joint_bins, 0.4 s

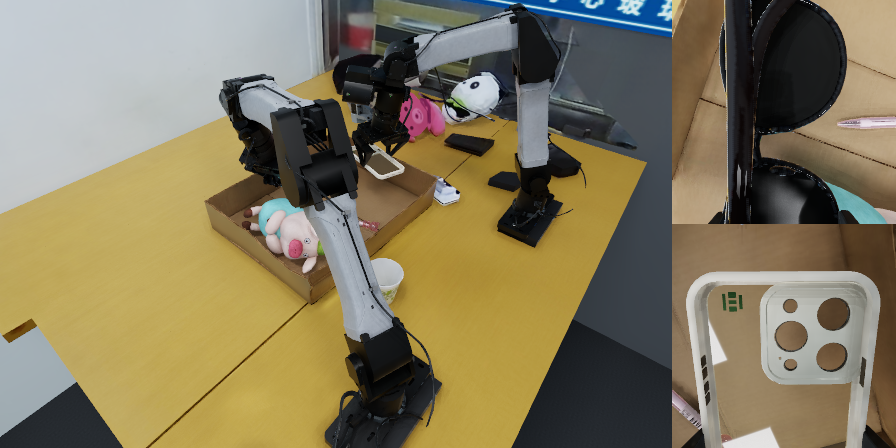R joints 32 107 89 -66 8 52, 331 -128 127, 17 -6 -98, -34 -94 -1, 74. L joints -20 130 122 -67 21 49, 449 83 131, 10 -41 -91, -95 -30 3, 54. Camera -134 586 651, 48 -58 -66, -77 -64 1

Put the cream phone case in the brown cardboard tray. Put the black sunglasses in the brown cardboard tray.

137 132 110 152 127 125 180 114 151 150 131 126 118 127
